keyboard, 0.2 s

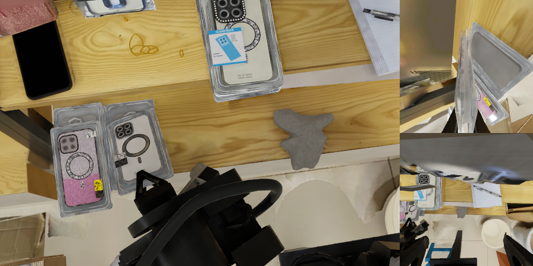R 245 387 221, -6 88 47, 99 -2 16, 92. L -100 832 105, -45 53 72, 24 85 -47, 14. Camera 698, 0 97 22, 100 0 0

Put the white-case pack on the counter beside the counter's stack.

L> x14
